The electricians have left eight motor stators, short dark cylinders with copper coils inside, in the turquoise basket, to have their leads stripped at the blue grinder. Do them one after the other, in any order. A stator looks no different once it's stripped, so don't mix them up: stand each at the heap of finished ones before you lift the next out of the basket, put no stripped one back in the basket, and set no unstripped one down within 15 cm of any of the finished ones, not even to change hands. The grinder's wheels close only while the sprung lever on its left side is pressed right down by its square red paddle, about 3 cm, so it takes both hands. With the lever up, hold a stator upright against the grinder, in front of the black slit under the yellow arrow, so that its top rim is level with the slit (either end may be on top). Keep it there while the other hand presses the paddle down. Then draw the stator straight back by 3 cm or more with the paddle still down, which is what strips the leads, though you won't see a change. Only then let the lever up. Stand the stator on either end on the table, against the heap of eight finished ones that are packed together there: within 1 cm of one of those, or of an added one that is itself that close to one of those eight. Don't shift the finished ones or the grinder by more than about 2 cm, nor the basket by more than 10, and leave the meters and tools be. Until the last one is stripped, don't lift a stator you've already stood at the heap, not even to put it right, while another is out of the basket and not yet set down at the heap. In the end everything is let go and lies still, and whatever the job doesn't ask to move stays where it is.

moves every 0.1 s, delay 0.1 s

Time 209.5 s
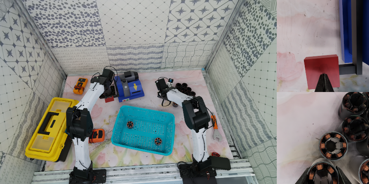C556 R546746409525582551590498457042 L443724397494596529598501517002

hold
hold
hold
R501499500500501499522
R500499500500501499522
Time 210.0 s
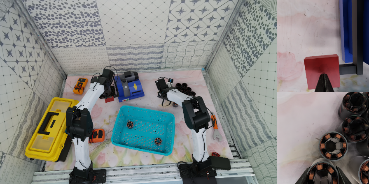C556 R546746409525582551590498457045 L443724396494596528598501517002

R501499500500501499516
R502503497
R502504496
R501504496
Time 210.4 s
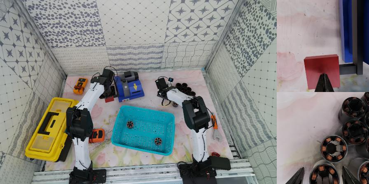C556 R546744411526582552590499457063 L443724396494596528598501517002

R501505496
R501504496
R501495497
R501486497
R497472497
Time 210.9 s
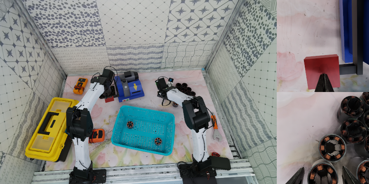C556 R547745410527582550590497457063 L443724396494596528598501517002

R493458498501499501500
R483453495502498501500
R474450489502496501500
R465452485502495502500
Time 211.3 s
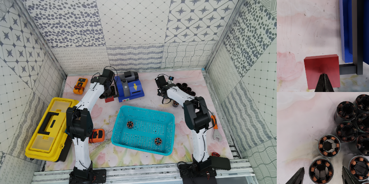C556 R546738409528583548590495457063 L443724396494596528598501517002

R463456481501494502500
R465460479501495501500
R467462477500496501500
R468463476501496501500
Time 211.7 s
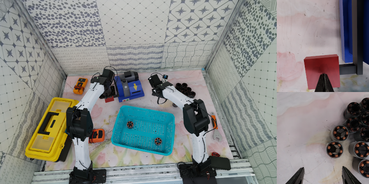C556 R534729403524584549593495463063 L443724396494596528598501517002

R468464474501496501500
R469465471501496501500
R469467471502496502500
R469469469502496502500
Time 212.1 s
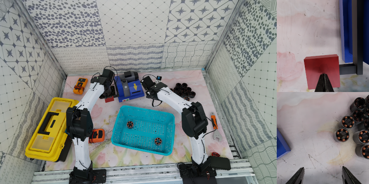C556 R524724395522584549595494468063 L443724396494596528598501517002

R470471469502496502500
R470472468502496502500
R470472468502496502500
R470472468502497502500
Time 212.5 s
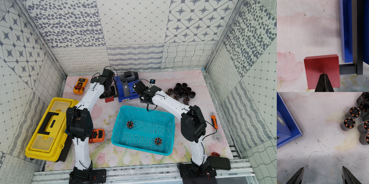C556 R514720386519585549596493474063 L443724396494596528598501517002

R471472468502497502500
R471474468501497502500
R472478467501497502500
R472484467500497502500
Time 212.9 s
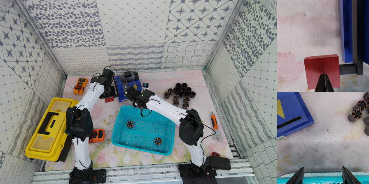C556 R503715376516585551598494479063 L443724396494596528598501517002

R472492467500497501500
R473501469500497500500
R473510472499497500500
R474521475499497499500
